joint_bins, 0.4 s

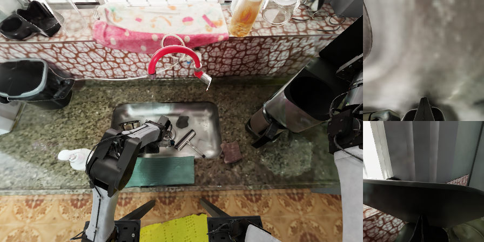R joints -27 89 84 9 9 0, 436 -492 448, 80 -60 7, -60 -80 -1, 0. L joints -23 140 83 -44 -18 61, 353 136 -107, -4 35 -94, -100 -7 1, 0. Camera 172 -26 679, 39 -2 -92, -3 -100 1

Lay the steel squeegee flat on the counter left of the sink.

125 135 136 129 122 128 0 128 128 128 128 128 128 0
